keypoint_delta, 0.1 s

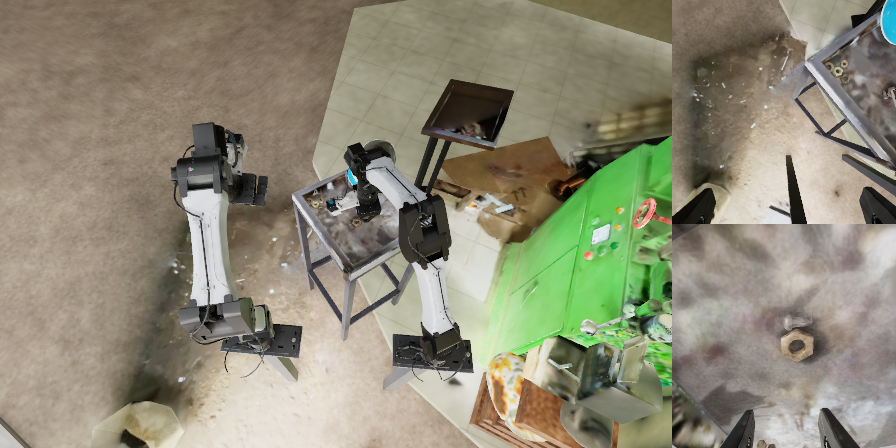R 94 923 564, 2 100 -1, -16 2 99, 42. L -213 687 478, 5 88 46, 100 -1 -9, 95. Camera 988, 1 87 50, 100 -1 0

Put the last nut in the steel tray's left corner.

R479501502504498492495502499 L500500500
